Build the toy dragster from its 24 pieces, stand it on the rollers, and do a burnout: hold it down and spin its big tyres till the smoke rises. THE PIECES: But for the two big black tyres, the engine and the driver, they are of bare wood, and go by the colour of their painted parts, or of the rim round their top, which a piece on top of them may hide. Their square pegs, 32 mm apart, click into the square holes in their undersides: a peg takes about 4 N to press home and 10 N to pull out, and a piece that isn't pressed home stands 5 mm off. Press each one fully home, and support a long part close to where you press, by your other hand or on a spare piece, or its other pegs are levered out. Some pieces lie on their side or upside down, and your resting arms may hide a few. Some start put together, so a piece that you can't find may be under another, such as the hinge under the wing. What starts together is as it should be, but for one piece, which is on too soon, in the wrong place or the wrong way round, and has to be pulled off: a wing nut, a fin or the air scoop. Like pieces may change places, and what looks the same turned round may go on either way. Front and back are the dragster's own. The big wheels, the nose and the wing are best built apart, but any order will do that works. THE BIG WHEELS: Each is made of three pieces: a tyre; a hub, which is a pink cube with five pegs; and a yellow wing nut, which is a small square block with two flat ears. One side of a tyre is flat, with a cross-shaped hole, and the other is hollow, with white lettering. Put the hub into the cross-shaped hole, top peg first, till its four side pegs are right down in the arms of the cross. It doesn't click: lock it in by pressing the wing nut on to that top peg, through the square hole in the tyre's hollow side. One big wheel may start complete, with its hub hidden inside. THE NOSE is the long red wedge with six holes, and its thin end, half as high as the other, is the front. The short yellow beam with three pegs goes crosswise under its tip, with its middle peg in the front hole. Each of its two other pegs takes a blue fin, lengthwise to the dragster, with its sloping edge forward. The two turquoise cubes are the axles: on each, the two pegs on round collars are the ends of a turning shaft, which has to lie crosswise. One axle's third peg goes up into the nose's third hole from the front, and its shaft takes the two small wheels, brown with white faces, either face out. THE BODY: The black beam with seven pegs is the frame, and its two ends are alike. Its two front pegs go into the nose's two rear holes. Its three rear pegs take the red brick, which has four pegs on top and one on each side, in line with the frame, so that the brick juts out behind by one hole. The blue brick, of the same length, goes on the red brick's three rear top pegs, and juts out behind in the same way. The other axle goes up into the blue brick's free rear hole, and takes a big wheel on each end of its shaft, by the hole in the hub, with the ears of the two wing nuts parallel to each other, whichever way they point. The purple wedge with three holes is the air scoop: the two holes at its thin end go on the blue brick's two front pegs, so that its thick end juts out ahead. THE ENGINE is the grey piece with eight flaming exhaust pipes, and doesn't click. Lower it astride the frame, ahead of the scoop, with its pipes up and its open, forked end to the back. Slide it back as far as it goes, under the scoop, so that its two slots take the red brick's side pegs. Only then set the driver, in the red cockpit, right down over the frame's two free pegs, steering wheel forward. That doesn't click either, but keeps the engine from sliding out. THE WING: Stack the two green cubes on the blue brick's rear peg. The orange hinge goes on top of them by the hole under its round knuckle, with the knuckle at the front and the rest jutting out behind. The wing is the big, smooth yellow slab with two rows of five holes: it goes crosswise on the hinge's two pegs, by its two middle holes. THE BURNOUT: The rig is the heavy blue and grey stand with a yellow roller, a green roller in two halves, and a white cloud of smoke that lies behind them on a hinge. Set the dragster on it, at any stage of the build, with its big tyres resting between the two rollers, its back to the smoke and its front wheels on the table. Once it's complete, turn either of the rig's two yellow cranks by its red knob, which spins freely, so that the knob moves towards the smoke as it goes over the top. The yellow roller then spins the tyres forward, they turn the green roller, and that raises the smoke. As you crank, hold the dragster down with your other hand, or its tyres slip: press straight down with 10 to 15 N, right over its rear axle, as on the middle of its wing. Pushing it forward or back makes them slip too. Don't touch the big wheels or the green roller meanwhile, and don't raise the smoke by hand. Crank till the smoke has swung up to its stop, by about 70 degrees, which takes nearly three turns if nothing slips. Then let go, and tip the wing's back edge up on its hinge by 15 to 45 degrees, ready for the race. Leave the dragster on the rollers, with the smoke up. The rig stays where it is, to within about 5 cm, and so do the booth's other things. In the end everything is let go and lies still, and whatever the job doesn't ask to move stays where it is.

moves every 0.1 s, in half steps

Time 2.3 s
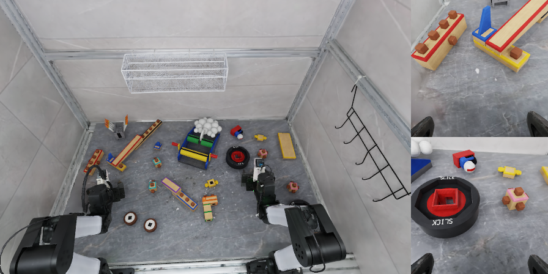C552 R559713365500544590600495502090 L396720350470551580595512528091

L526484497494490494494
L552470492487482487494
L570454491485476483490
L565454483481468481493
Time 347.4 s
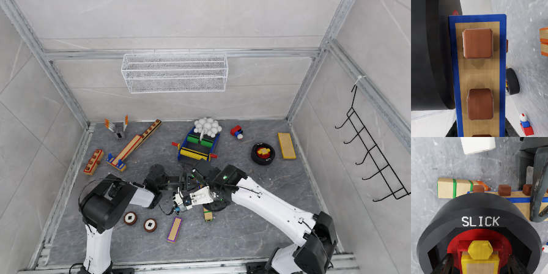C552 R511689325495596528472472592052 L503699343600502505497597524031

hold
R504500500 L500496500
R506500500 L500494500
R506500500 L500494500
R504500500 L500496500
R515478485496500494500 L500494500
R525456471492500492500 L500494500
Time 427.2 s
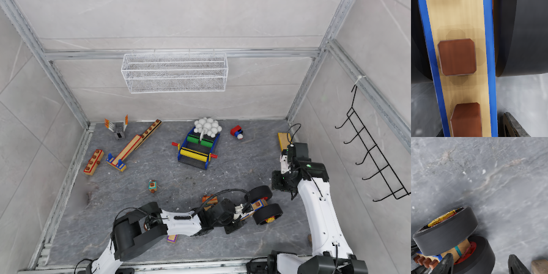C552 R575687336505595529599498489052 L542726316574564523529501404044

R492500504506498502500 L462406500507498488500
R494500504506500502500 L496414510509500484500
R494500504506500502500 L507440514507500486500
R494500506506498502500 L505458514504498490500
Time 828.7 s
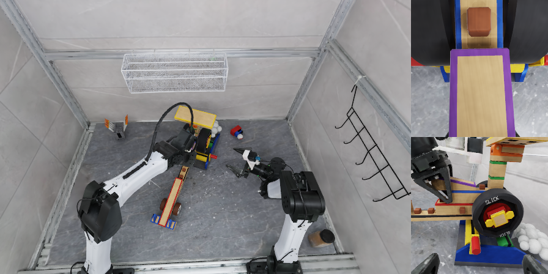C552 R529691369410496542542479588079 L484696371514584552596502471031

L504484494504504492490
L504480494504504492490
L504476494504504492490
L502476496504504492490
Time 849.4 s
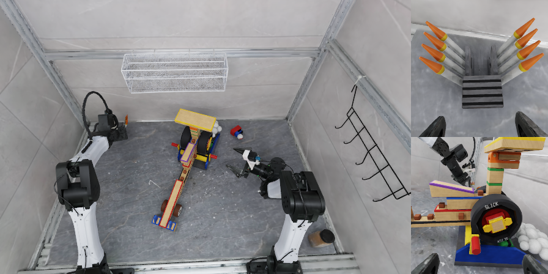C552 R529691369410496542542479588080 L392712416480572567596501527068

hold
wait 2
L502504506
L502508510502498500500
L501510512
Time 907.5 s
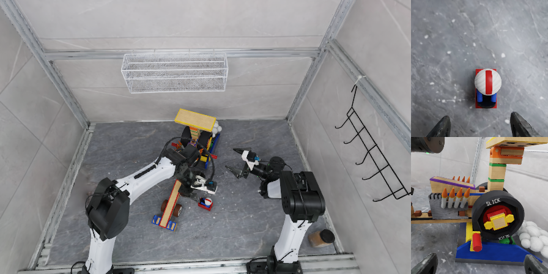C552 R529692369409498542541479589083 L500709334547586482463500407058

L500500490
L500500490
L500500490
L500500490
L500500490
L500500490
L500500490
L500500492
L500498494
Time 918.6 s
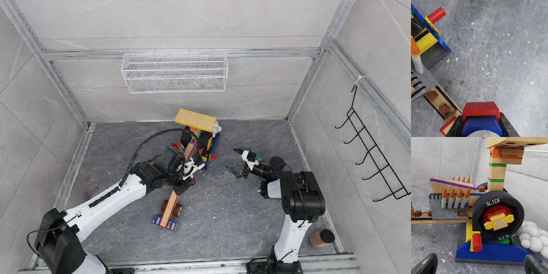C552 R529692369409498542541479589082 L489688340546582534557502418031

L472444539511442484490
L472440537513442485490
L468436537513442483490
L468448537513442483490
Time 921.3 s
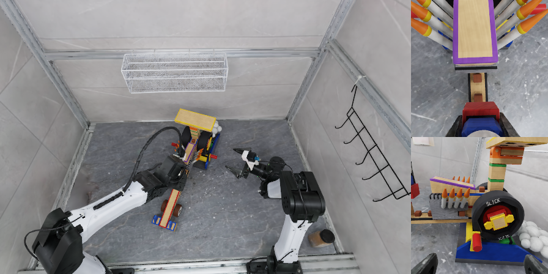C552 R529692369409498542541479589082 L478696350521579558594499467031

L503488516508494496490
L501490514508494496490
L501490514508496496490
L499490514508496496490
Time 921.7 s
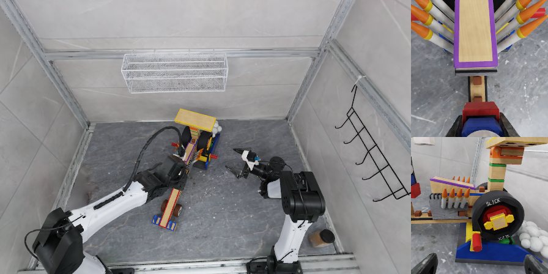C552 R529692369409498542541479589082 L478695350522578559595498467031

L499492512506496498490
L499492512506496498490
L500490510506496498490
L497490512506496498490
L499490512506496498490
L497490512506496498490
L500490510506496498490
L500490510506496498490
L500490510506496498490
L497490512506496498490
L501496520506496498490
L505502528506496496490
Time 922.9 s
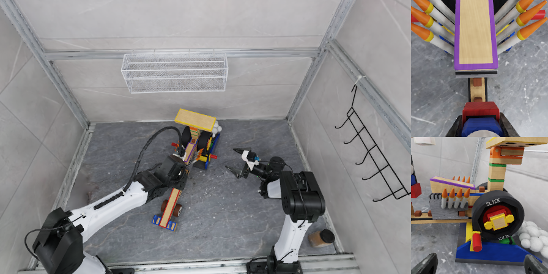C552 R529692369409498542541479589082 L479696351522578559595498468031

L509506532506496496490
L511506533506496496490
L507496528506496496490
L509488528508498494490
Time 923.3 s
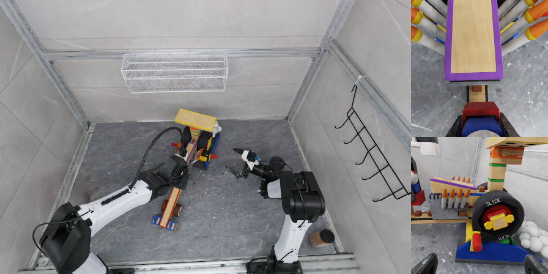C552 R529692369409498542541479589082 L480700353521578559595499468031

L509482530508498494490
L508480534508498494490
L510480535508498494490
L511478531508498494490
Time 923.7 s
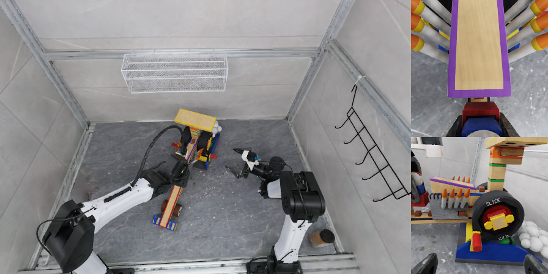C552 R529692369409498542541479589082 L480700355521578560595498469031

L511478529506500496490
L509478524506500496490
L507480520506500496490
L503484514
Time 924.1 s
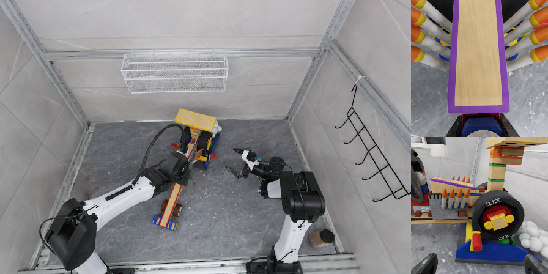C552 R529692369409498542541479589082 L481699357521577560595498470031

L503484514
L505484512
L505484514
L505484512
L505484512
L503484514
L505484514
L505484512
L505484514
L503484514
L503486516
L501488520504498500490
L501488520
L503488518
L499486514
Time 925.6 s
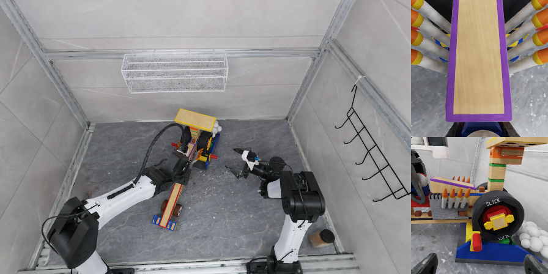C552 R529692369409498542541479589082 L481700358520577560595498470031

L499484514
L499484514
L499484514
L499484514
L499484514
L499486512
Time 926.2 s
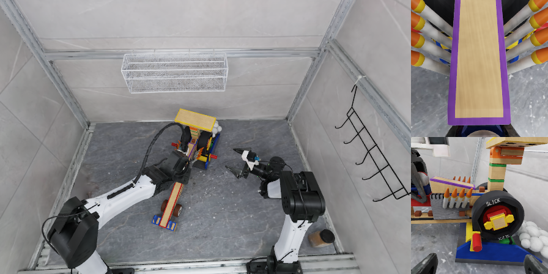C552 R529692369409498542541479589082 L481699358521577560595498470031

L498490508
L500492508
L500492508
L500492508
L500492508
L500492508
L500492508
L500492508
L500492508
L500492506
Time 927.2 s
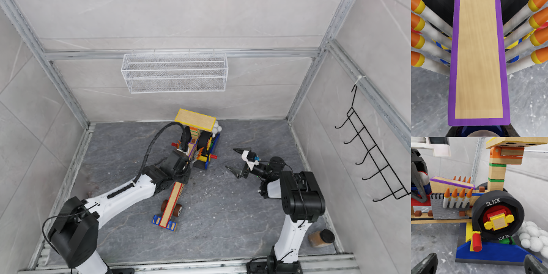C552 R529692369409498542541479589082 L481699358520577560595499470031

L500492506
L500492508
L500498508
L498502508
L498508508
L498512508
L498516508
L498522508
L498526508
L498532508
L498530506
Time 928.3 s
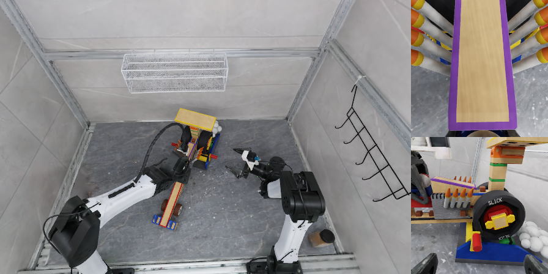C552 R529692369409498542541479589082 L481700359520577561595499470031

L500528504
L500522502
L500520500
L500518500
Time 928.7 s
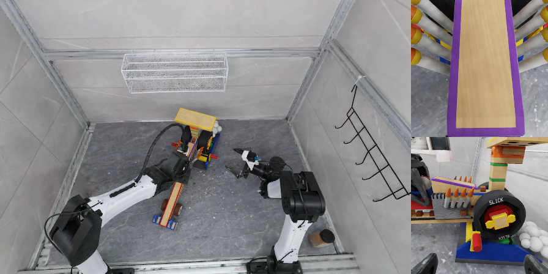C552 R529692369409498542541479589082 L481701360520576561595499470031

L500518500
L500518500
L500518500
L500518500
L500516500
L500510498
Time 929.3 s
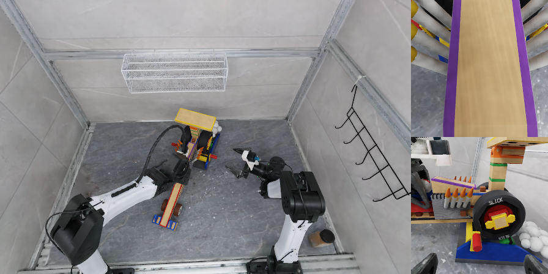C552 R529692369409498542541479589082 L480703360520576562596499471031

L500504498
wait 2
L502500498
L504500498500500498490
L506500498
L506502498
L508502498500500496490
L508502498
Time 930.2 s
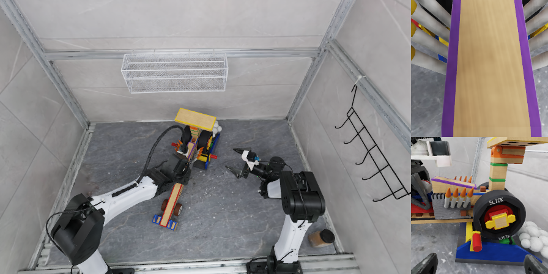C552 R529692369409498542541479589082 L481704360520576562596499471031

L508504498
L508504500
L506506500
L506508500
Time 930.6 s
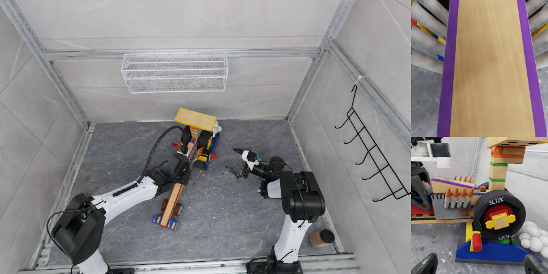C552 R529692369409498542541479589082 L481704360520576562596499471031

L504508500
L504510502
L504514500
L504518500
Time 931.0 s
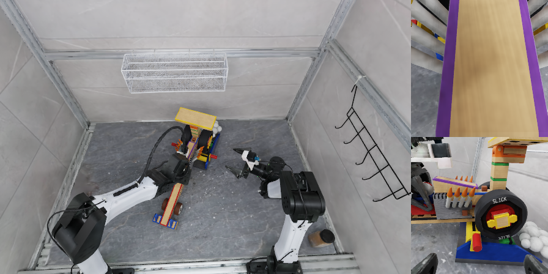C552 R529692369409498542541479589082 L481704361521574564596498471031

L502522496
L500526494
L498526490494500502490
L499526488492502502490
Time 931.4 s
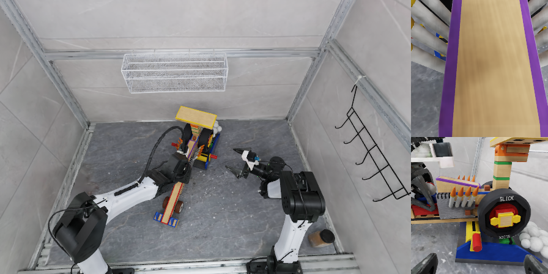C552 R529692369409498542541479589082 L482704363522572566596497471031

L497528486490502504490
L497528484490502504490
L497528484490502504490
L497528484490502504490
L497528482490502504490
L497528482490502504490
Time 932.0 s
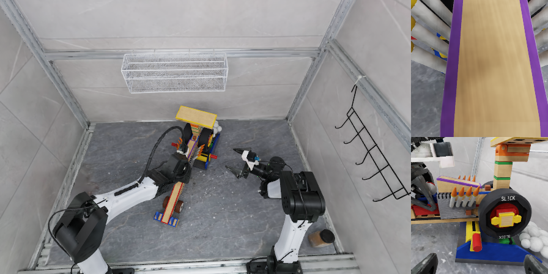C552 R529692369409498542541479589082 L482704363522572566596497471031

L497528482490502506490
L497528482488502505490
L497530482488502505490
L497530482488502505490
L497530482488502505490
L495518476488502507490
L493508470488502509490
L491504470488502509490
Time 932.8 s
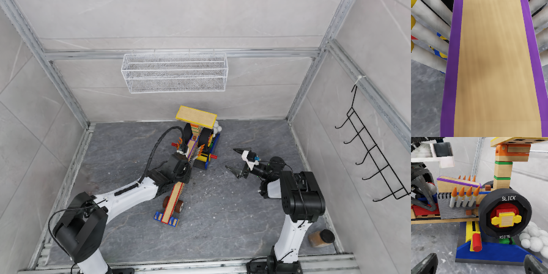C552 R529692369409498542541479589082 L482704363522572566596497471031

L491502470488502509490
L493502472490502508490
L493500474490502508490
L493500476492502506490
